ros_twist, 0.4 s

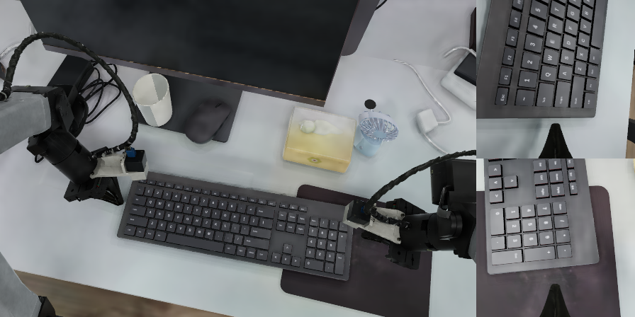R 278 -188 47, 6 51 -86, 100 -8 2, 0. L 257 275 34, -24 -49 -84, -92 -15 35, 0. Camera 58 4 811, 39 8 -92, 20 -98 0

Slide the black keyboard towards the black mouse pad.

right_twist: {linear: {x: -0.006, y: -0.002, z: -0.046}, angular: {x: -0.06, y: 0.12, z: 0.11}}
right_gripper: {position: 0.000}
left_twist: {linear: {x: 0.004, y: 0.029, z: -0.041}, angular: {x: 0.00, y: -0.66, z: -0.22}}
left_gripper: {position: 0.000}
